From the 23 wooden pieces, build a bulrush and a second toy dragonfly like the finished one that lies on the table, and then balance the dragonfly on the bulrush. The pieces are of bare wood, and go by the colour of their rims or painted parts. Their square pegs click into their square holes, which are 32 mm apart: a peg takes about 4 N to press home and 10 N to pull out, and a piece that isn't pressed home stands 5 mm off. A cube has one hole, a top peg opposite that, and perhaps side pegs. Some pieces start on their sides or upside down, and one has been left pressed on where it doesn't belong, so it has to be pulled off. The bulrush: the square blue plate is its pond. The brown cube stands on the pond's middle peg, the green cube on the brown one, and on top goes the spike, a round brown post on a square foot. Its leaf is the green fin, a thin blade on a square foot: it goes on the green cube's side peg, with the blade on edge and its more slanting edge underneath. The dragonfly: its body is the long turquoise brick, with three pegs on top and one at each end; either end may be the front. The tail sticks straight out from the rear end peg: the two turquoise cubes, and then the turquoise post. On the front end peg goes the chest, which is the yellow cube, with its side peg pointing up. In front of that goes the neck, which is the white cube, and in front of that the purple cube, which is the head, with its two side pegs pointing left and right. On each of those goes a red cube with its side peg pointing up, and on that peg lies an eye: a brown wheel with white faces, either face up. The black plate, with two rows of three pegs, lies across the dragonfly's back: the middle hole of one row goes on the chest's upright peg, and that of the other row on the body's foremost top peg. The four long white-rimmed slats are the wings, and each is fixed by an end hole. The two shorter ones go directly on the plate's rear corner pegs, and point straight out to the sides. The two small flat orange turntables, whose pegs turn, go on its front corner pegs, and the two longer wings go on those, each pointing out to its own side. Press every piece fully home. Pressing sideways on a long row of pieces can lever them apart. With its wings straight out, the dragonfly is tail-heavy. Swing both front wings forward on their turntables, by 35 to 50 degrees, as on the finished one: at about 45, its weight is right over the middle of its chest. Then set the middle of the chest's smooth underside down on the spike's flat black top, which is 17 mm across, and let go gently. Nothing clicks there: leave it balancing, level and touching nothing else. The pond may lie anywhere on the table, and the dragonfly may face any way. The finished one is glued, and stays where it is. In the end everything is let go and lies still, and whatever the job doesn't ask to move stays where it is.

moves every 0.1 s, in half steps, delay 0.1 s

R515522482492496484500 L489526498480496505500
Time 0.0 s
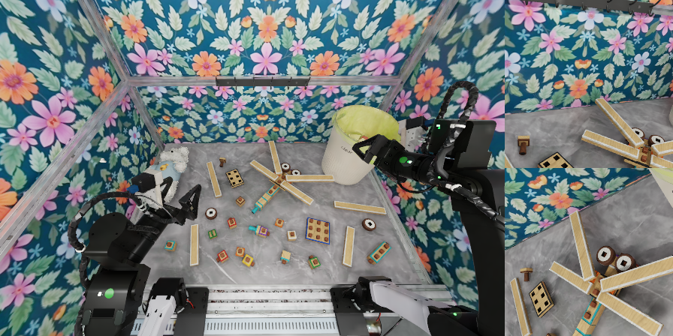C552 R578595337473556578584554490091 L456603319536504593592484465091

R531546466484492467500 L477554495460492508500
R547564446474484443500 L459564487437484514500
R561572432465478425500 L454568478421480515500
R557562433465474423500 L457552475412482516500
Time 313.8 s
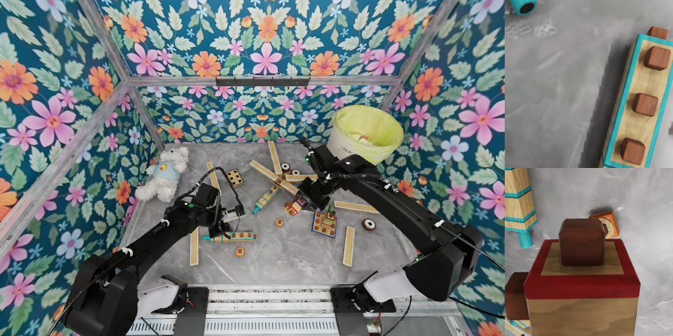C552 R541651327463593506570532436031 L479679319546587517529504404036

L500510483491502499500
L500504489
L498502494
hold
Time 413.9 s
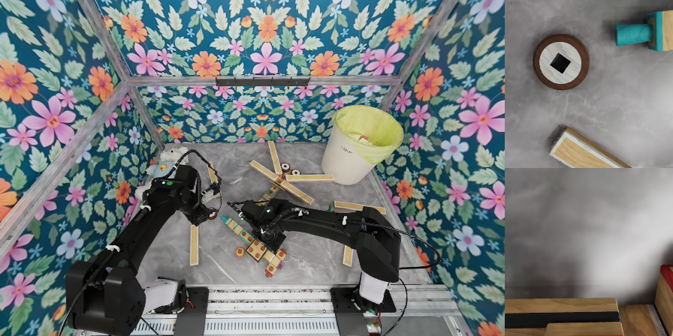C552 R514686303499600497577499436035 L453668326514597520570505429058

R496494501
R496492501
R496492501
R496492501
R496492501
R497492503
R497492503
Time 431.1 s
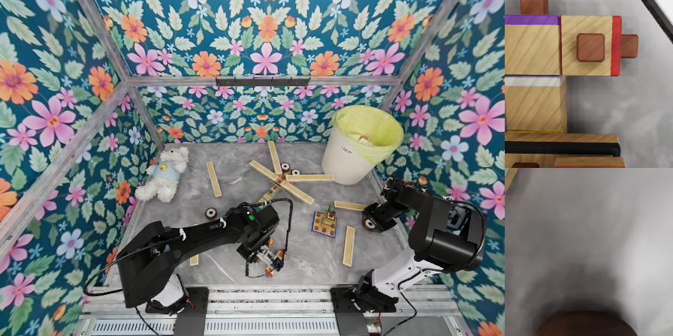C552 R625696326498600500544501410050 L507684292520597485436501423030

L497506499
L497506499
L498504501
L497504499
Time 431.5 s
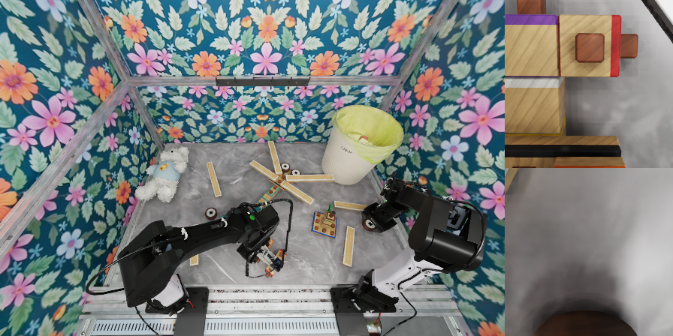C552 R625696326498600500544501410050 L506685292520597484436501423030

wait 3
L493512498499500504490
L486522496501502508490
L483524495500502511490
L482522496500500511490
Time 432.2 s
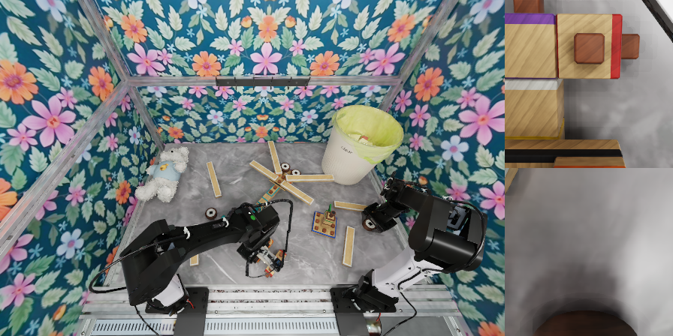C552 R625696326498600500544501410050 L506686292519597484436500423030

L482522496499500509490
L483520495499500509490
L493512498499500503490
L503502501501500497490
hold
hold
L501504502
L501504502
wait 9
L498504501500500500514
L500504500500500500505
hold
hold
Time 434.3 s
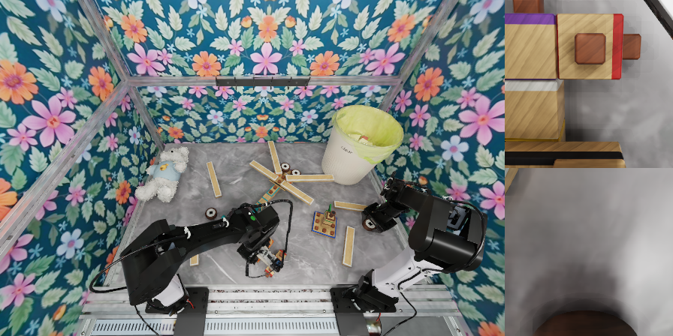C552 R625696326498600500544501410050 L507686292519597484435500424037

hold
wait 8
R493476486494500502490 L495496498
R486454473489500504490 L492492496
R471416466487500505490 L490486497499500503500
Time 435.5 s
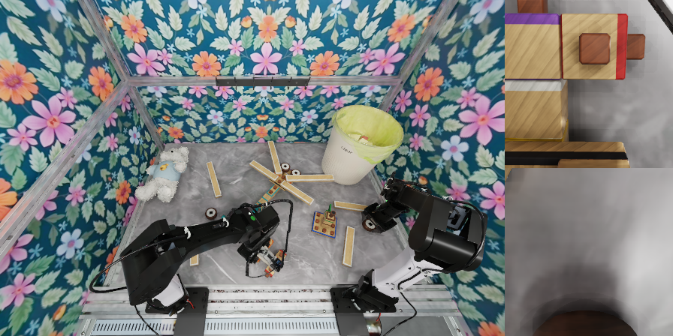C552 R624695325497600498544500410050 L507687293519597485435501424035

R459386461489498504490 L488480496
R439364458490496501490 L483468495496500506500
R423358450490494501490 L477456495496498506500
R411364451492494501490 L471436508498482505500
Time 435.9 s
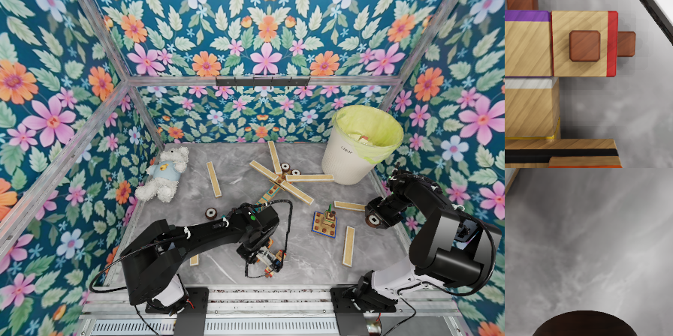C552 R618678324497600498546500411050 L505686292517597483435498424035

R407374452493496498490 L465420521499466504500
R389404450495498498490 L432422535501426508500
R376430448495500498490 L403432544501392515500
R364464437493500498490 L388456543498370520500
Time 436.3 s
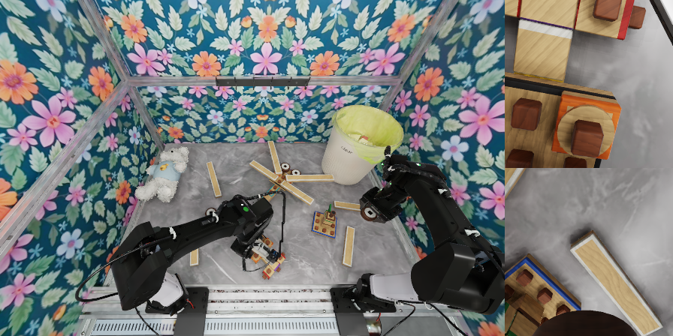C552 R601658320499600501554502416050 L498678296517597485452494412035

R364482437495500498490 L385476536495362521500
R367496441497502497490 L394486531493362522500
R371504441496502495490 L401488531494362519500
R369512446497502497490 L407486532498362518500
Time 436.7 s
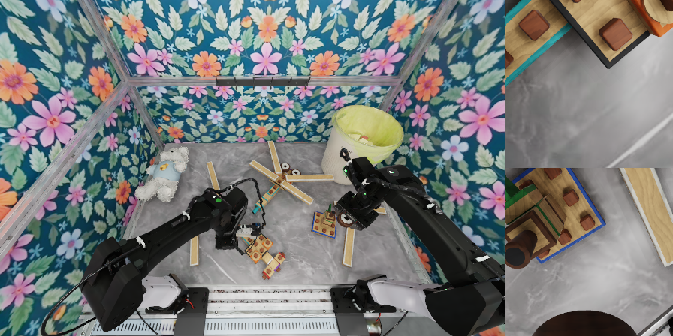C552 R576653312497600501563503422050 L481675302513599491518489402035

R365516452499500498490 L409486530500362517500
R357534461502498499490 L407486532502364516500
R347552475508496504490 L406486533502366516500
R356580481508496504490 L399486538503370516500
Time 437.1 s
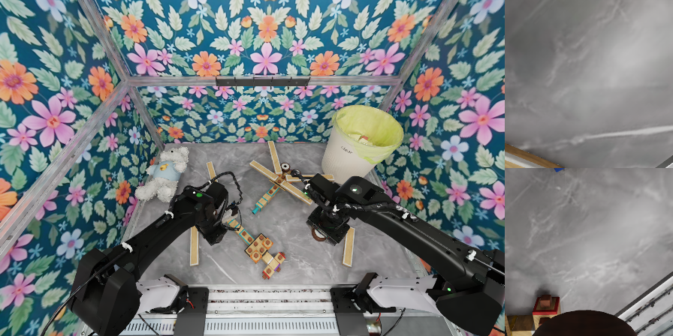C552 R552656301498600498572500430051 L466675306509600495576490436035

R369600482508496506490 L393488539503376516500
R401612484504498501490 L392492542507392513500
R425612484504498499490 L395498545508406512500
R454594495503500497490 L424512537508436510500
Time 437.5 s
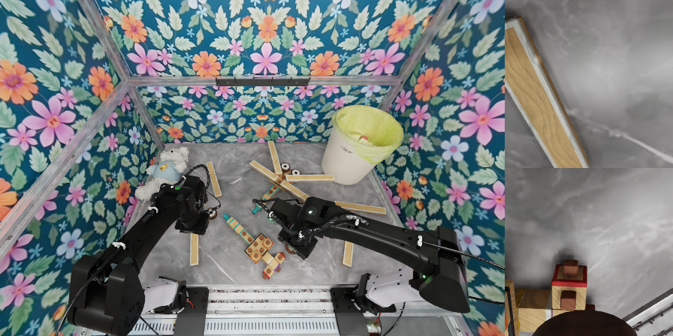C552 R533670294498600498577501436050 L449675311505600497600495493035

R476580498 L451522530507458508500
R495558504503504497490 L475522519506478506500
R503546503502504495490 L487518511506488506500
R504530505502502495490 L489506512508492506500
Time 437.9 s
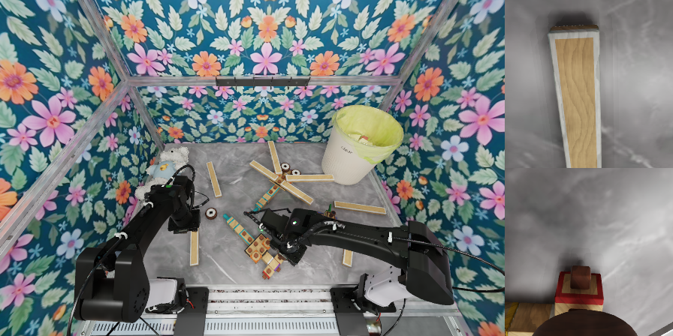C552 R529680293498600498577500436050 L442680313503600495599498514035

R507524502502502493490 L490498514510494505500
R509522501502500493490 L490494514510496505500
R511520500502500493490 L492492513508496506500
R513520500501500491490 L491492512508496504500
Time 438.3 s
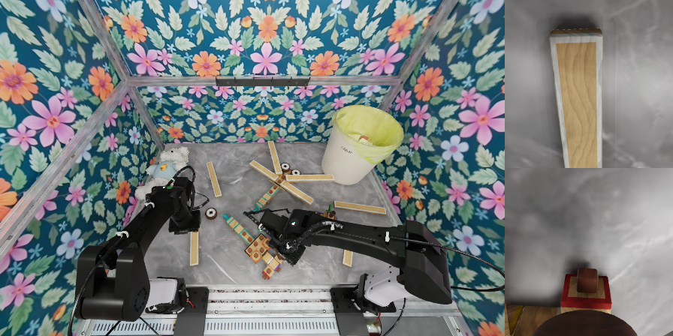C552 R528681293497600499577501436050 L442681313503600496599498515035

R513520500501500491490 L491492512508496504500
R511518500500500494490 L493492511508496504500
R506510500 L494492508508498504500
R503504501 L496492506505498502500
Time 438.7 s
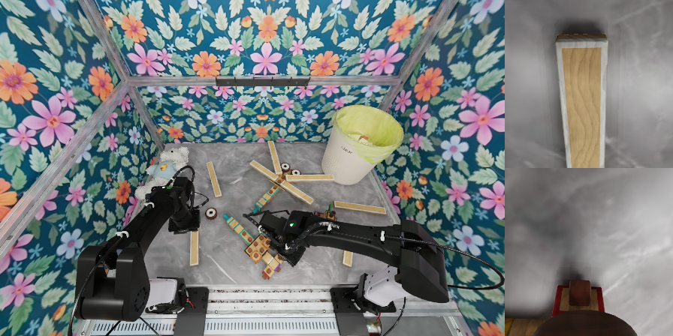C552 R529683293500600499577499436050 L442681314501600497599499516035

L497494503
L499496503
hold
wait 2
L500528513506500500522
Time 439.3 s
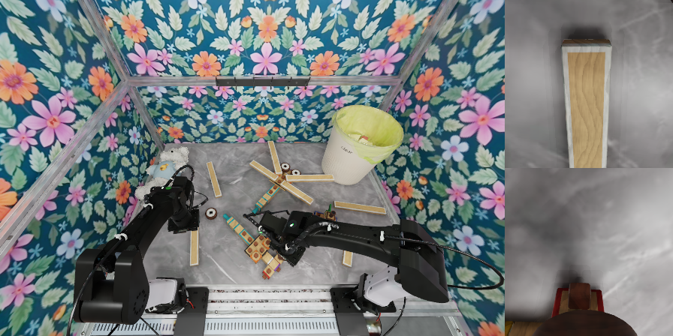C552 R529683293500600499577499436050 L441680314500600499599500517035

L502558523515498499522
L500580513509498501512
L501586502503498501500
L501570504
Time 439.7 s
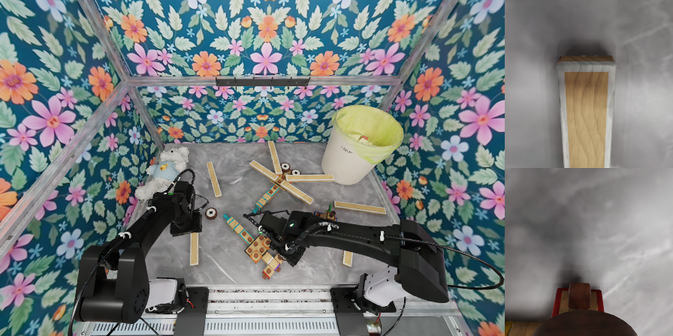C552 R529683293500600499577499436050 L441688315500600502598499518056

L502558506500500500500
L501544504
L501538497
L502532493497502499500
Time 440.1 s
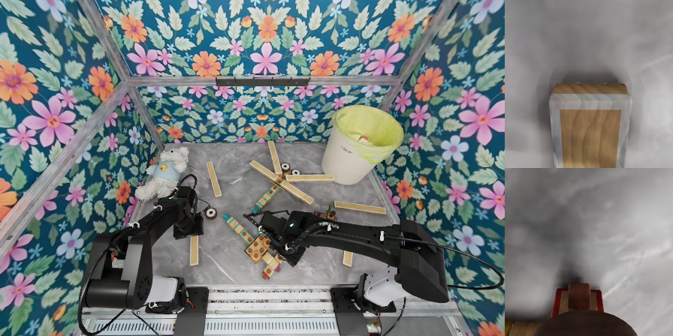C552 R529684293500600499577499436050 L441695315500600502598500519056

L503526490
L503520490
L503516490
L502514489494502500500
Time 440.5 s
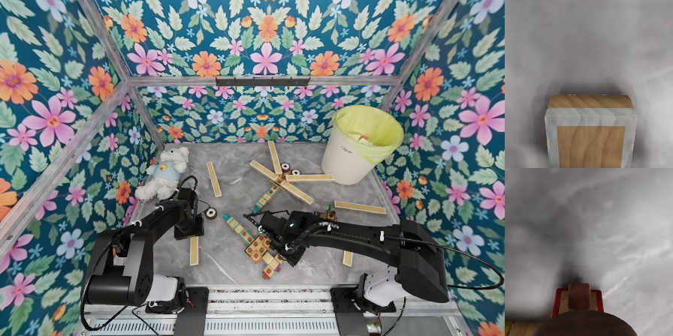C552 R529684293500600499577499436050 L441697315500600502598499519056

L502514489494502500500
L502514489494502500500
L502512489
L502506493
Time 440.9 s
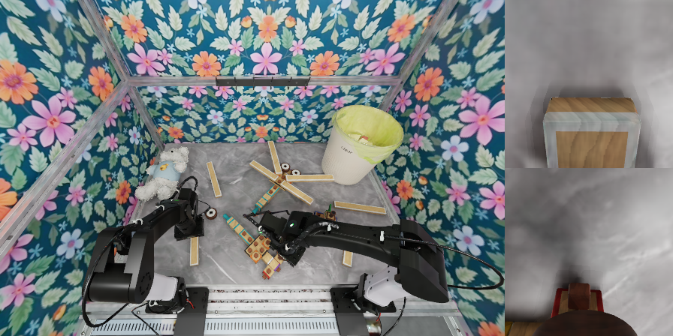C552 R529684293500600499577499436050 L441698315500600501598500519056

L501502496
L502502499
hold
R489482493499508503490 L500500500500500500460
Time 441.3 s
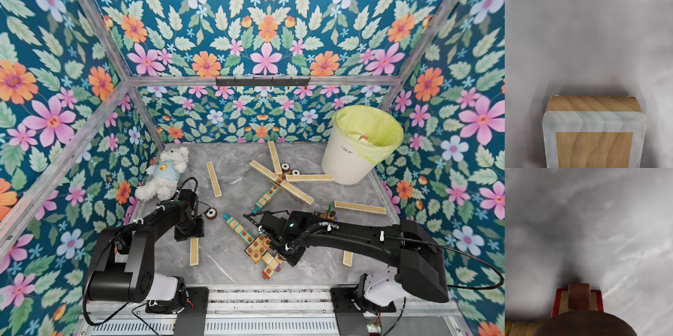C552 R529684293500600499577499436050 L441699314500600501598500519056

R478466486498516505490 L499500498500500500460
R472472486499516509490 L502500499500500500461
R464484487501512510490 L502500499500500500470
R477500489500508506490 L502500499500500500470
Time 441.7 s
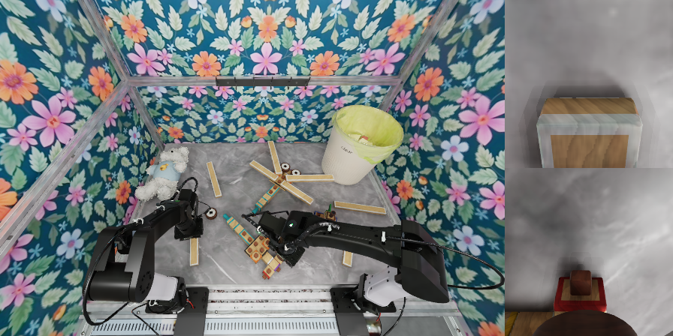C552 R528682292499600498574499432051 L440699314500600501598500519031

R483506493499506504490 L502500499500500500470
R488506496
R490504495
R492502496
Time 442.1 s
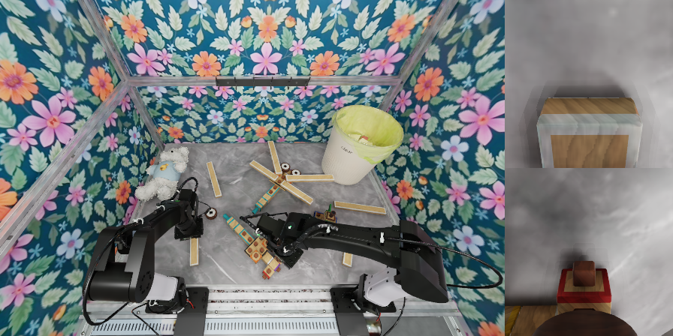C552 R526682292498600498572500430050 L441699314500600501598500518031

R492500496
R492500496
R494500496
R494500496
R494500496
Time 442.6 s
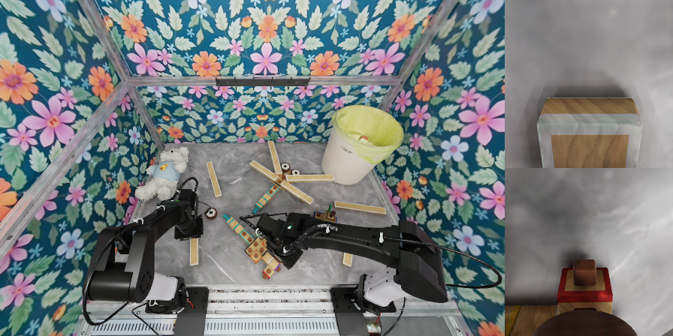C552 R526683291498600498571500430050 L441699314500600501598500518031

hold
hold
hold
hold
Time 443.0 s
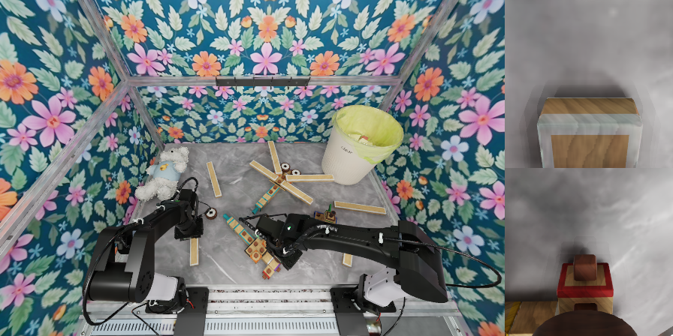C552 R525683291497600498571501430050 L441699314500600501598500518031

R497504503503500503490
R493510505506500504490
R496512501506500504490
R498512501505500502490
R499506503
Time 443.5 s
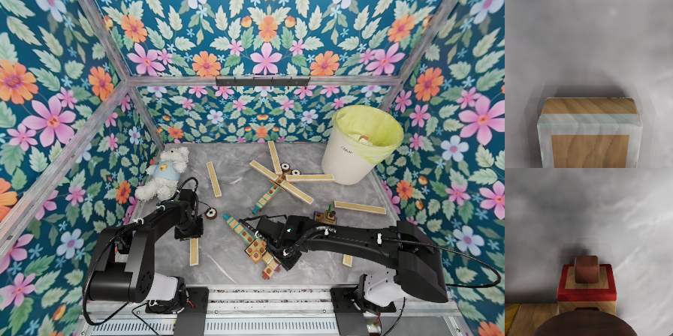C552 R525684291496600499571502430051 L441699314500600501598500518031

R499500504
R500498506
R502498506
R504498505
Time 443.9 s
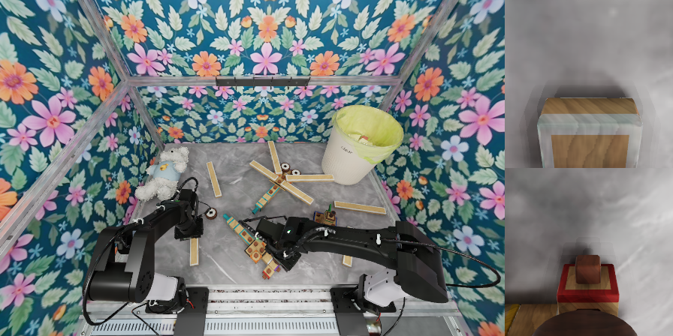C552 R524685290495600499571503430050 L441699314500600501598500518031

R504498505
R503498503
R501496504
R501496502
R501496502
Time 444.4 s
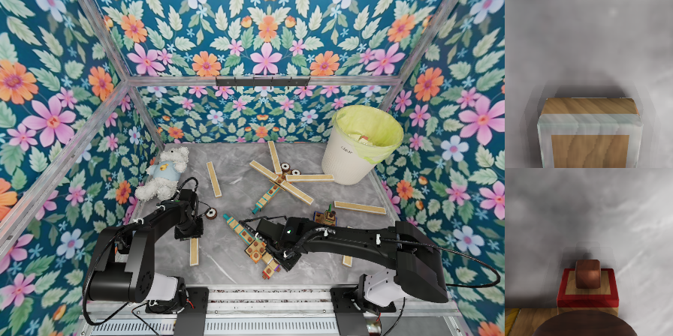C552 R525685291496600500571503430050 L441699314500600501598500519031

R500496500
R500496500
R498496501
R500502500500500500490
R502510499499500496490
R504514499
R503516497496500495490
R503516497496500495490
R501514497496500495490
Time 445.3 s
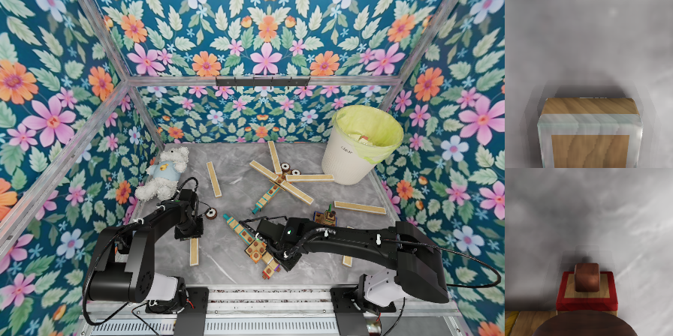C552 R525686291496600501571503430050 L441699314500600501598500518031

R501514497496500495490
R501514497496500495490
R501514497496500495490
R501514497496500495490
R501512497
R499508498
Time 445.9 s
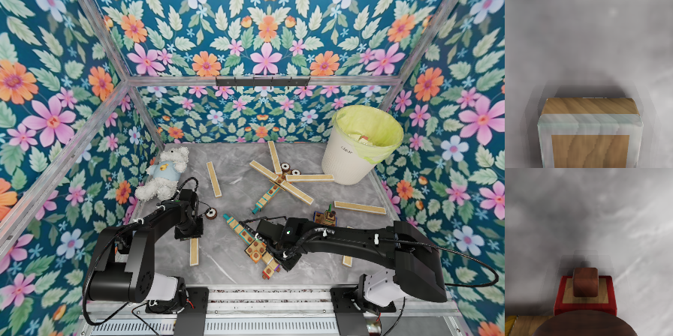C552 R525687291498600500571502430050 L441699314500600501598500518031

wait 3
R503508497
R509518495497500497490
R513524493496500495490
R516528492495500493490
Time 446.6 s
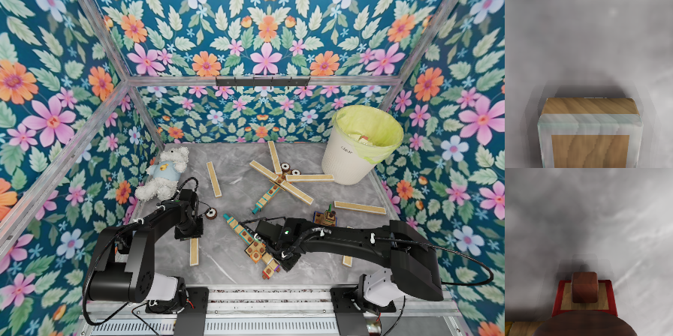C552 R525688291499600500571501430050 L441699314500600501598500519031

R516526492495500493490
R514520493496500495490
R508508497497500499490
R498498501501500504490
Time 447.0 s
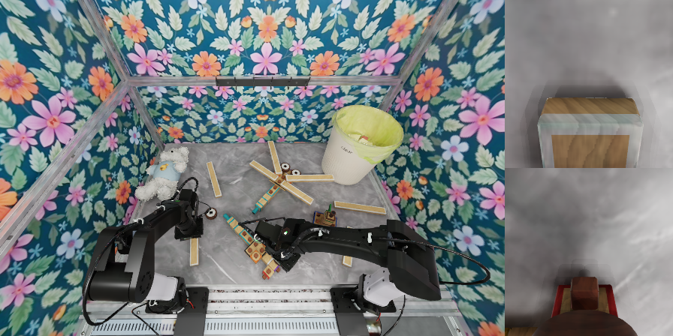C552 R525689291499600499571500430050 L441699314500600501598500519031

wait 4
R499498503499500504514
R499498503499500504506
R499498503501500502505
R501496502
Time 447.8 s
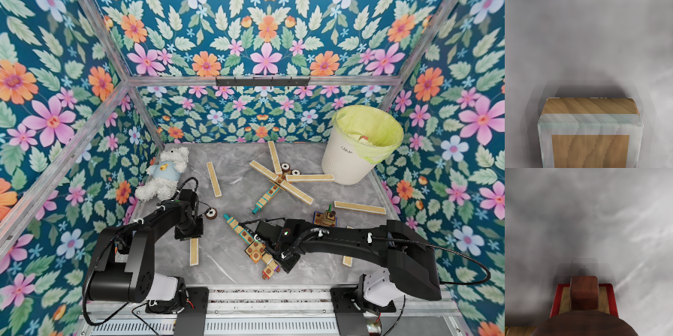C552 R525689290498600499571501430058 L441699314500600501598500519031

R501494504
R501494504
R501494504
R501496504
R501496504
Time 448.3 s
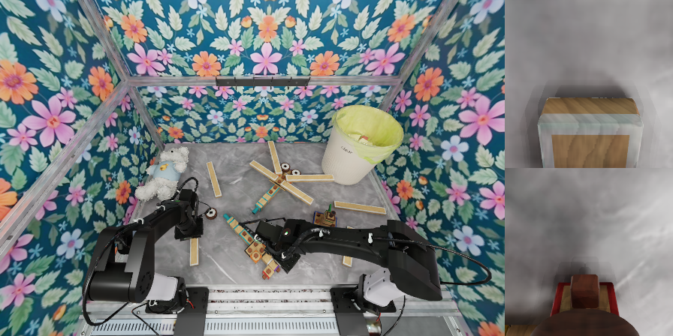C552 R525689290497600499571501430056 L441699314500600501598500519031

R501498502
R501498502
hold
hold
hold
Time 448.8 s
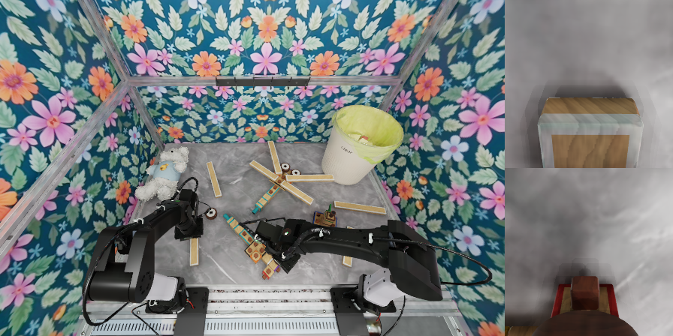C552 R525689290498600499571501430056 L441699314500600501598500519031

hold
hold
hold
hold
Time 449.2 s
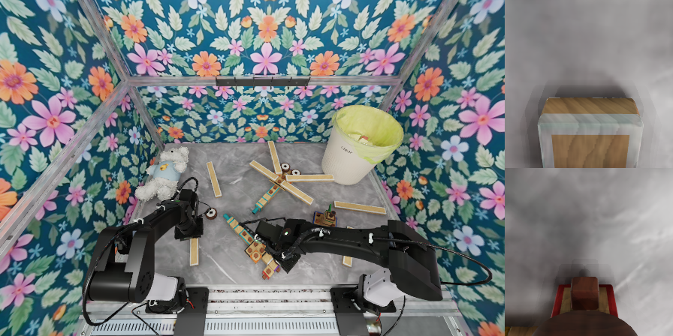C552 R525689291498600500571501430056 L441699314500600501598500519031

hold
hold
R506500498497500499510 L499480485494500500490
R509500497497500497510 L499460473487502500490
R518480492495500493506 L526434465489514500490
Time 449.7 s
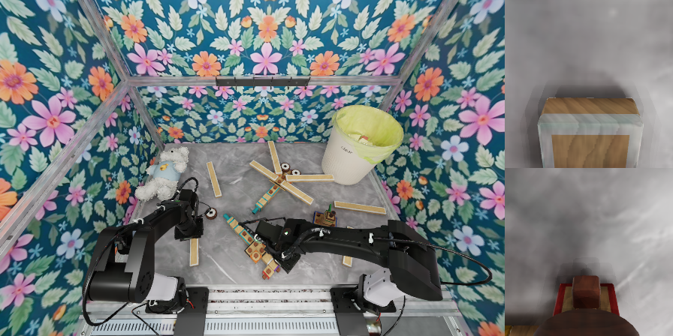C552 R525689291498600500571501430062 L441699313500600499598501519031

R523458488495498491500 L554414473497528499490
R526420489495492493500 L591412470504552499490
R527392493496486495500 L609422460502564499490
R555388506497478499500 L619434448498576501490
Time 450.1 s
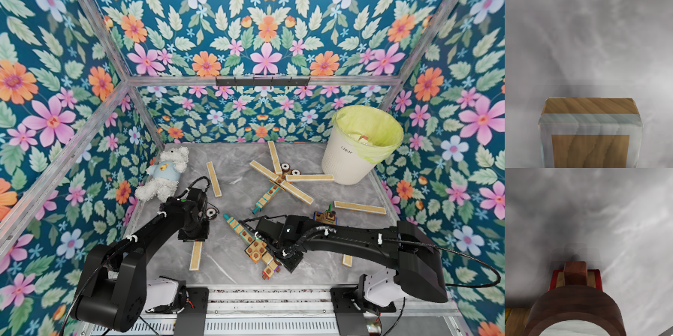C552 R526681290500600499572500431065 L451688308499600498600501498031

R588400520498470501500 L621438445498578501490
R634442525496464495500 L625438450501576497490
R653474525495458493500 L630436453503574497490
R662502520492454490500 L622448462503560497490
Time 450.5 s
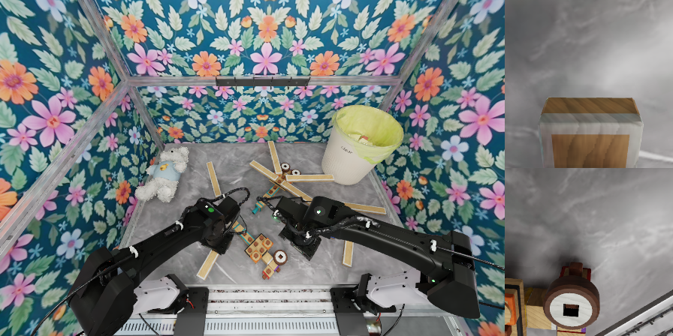C552 R539664297495600503577506437065 L473680298499600498588500453031

R658514517490450489500 L613460467503546497490
R644514519491450493500 L576488480501526497490
R635514523492450496500 L549506489501514497490
R627514523493452498500 L523514500
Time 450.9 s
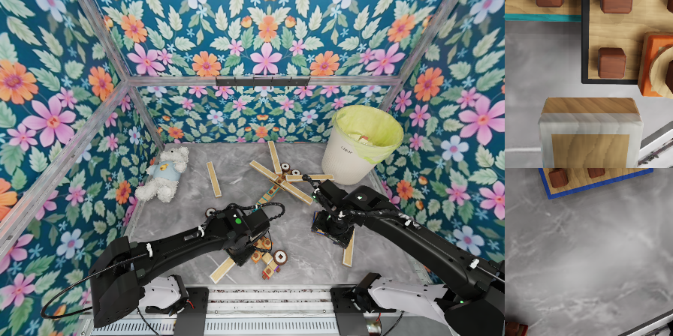C552 R562663303499600502584502445065 L489676292500600499572499431031

R622512527496452499500 L514514504501500497490
R622522534498462501500 L510508505
R623530542503472501500 L510502505
R595560537501478502500 L511498507
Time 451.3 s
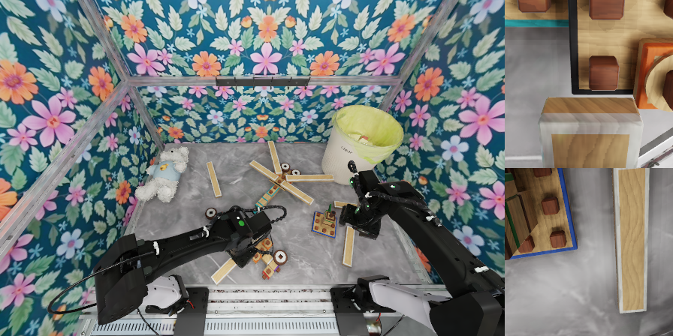C552 R589663309501600502588500453065 L490679291499600498571500429031

R566588532499480503500 L511496507
R527594518498480505500 L508496506
R508584510499484504500 L508496506
R499558509502490506500 L508496506
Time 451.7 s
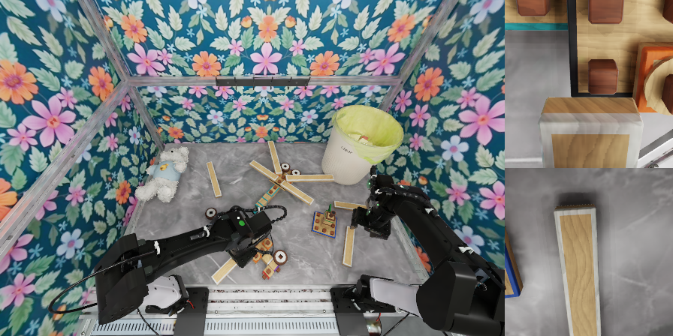C552 R601673311502600498590498457065 L490679291499600498571499429031

R494544508502492506500 L508496506
R494530508502496506500 L508494504
R493526505500496506500 L508494504
R492522503500498506500 L506494504
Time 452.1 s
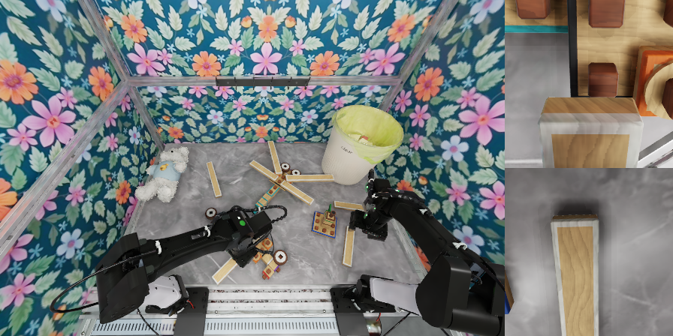C552 R601678311502600499592498460065 L490679291499600498571499430031

R492520501498498507500 L503496503
R491520499498498507500
R491520499498498505500
R494516500
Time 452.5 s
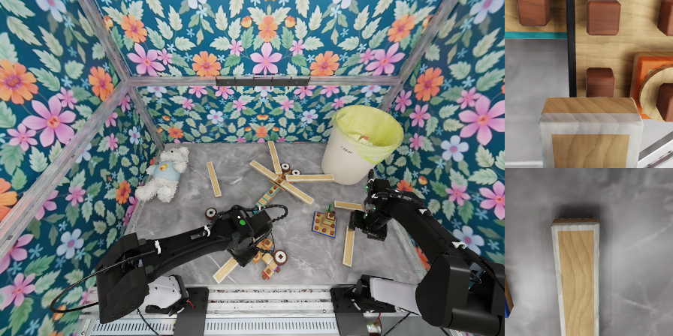C552 R601679311501600499592498460065 L491679292500600499571499430031

R494508502
R497502503
hold
hold
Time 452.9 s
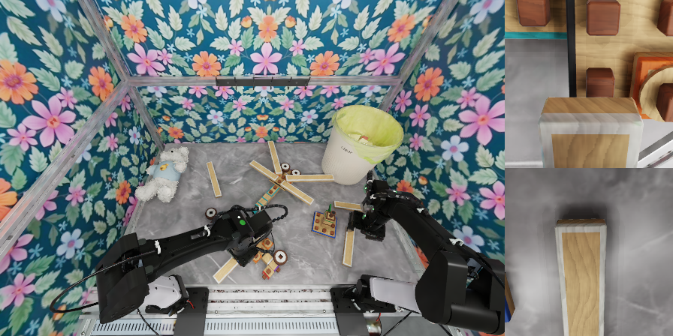C552 R600680312500600499592499461065 L491679292500600499571499430031

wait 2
R499522509504500501492 L510508503504500494490
R499542522511498500492 L522516507507500491490
R499562515509500501500 L518520504507500491490
R500568511506500500500 L508524499504500494490
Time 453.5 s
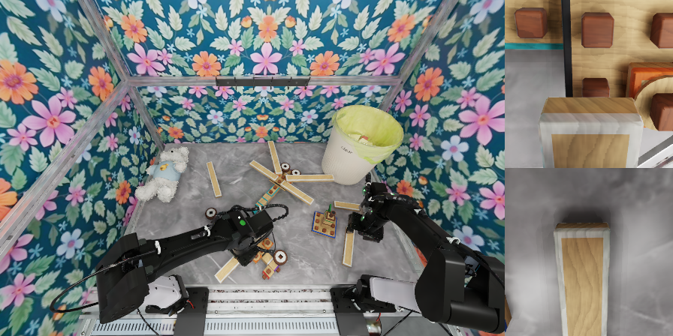C552 R600685311499600499592500461058 L493679293503600501571498430031

R500556511504500501500 L499522496
R501544515 L497516497
R502530516506500500500 L497510497
R500524511504500499500 L494510496
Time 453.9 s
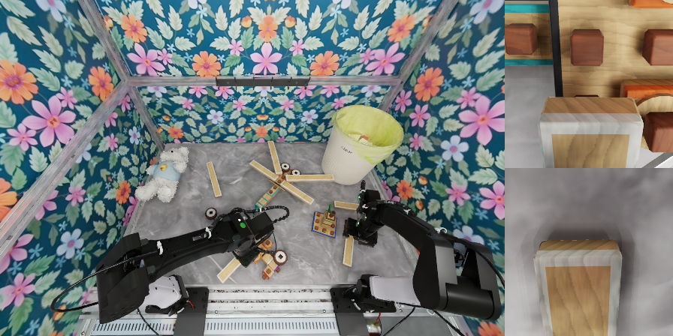C552 R600694310499600498592500461058 L494681293505600502571498429031

R500516506 L494510494
R499510504 L492510494
R499506504 L494506496
R499502504 L496502499
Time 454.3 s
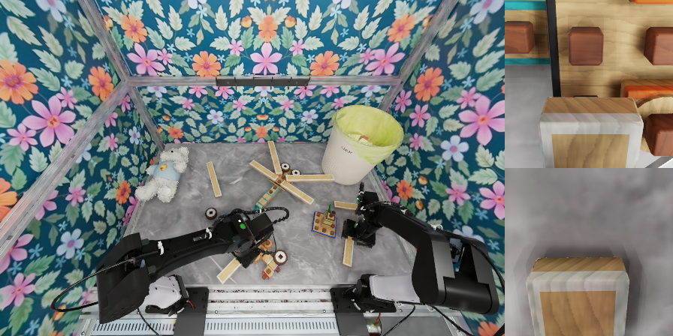C552 R600697311499600499592501461058 L494682292504600501571498430031

R499502503
hold
hold
hold
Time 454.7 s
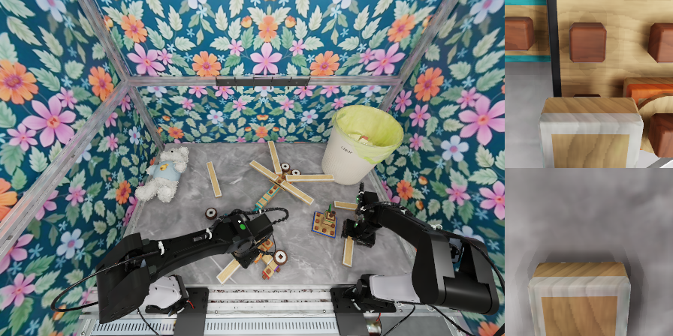C552 R600697311499600499592501461058 L493682292504600501571498430031

hold
hold
hold
hold
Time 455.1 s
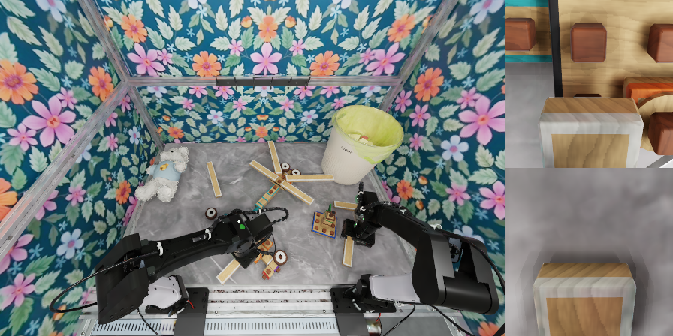C552 R600697311499600499592501461058 L493682292504600502571498430031

R500500500498502501460 L501498502
R500500500498500501460 L503498503
R501498502500500500462 L503498503
R501498502500500500471 L503498503
